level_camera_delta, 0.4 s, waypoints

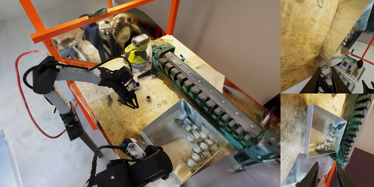R 69 602 140, 43 73 53, 42 -68 60, 39. L -21 748 418, 60 68 -42, 64 -72 -27, 26. Camera 875, 1 83 56, 100 -1 0

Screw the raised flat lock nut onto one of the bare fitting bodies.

R476509554530468480499 L486444464454502493474
